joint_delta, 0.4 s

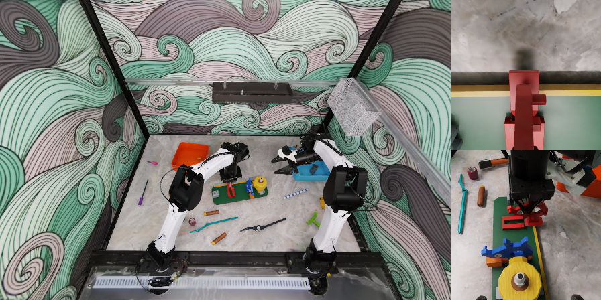R joints -3 115 98 -86 -62 -107, 355 -176 195, -5 88 -47, 100 9 5, 58. L joints -38 130 113 -74 0 -50, 343 29 71, 0 0 -100, 20 -98 0, 8. Camera -135 54 887, 65 0 -76, 1 -100 1

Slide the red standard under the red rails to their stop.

R500500500500500500501 L483467459515501478494
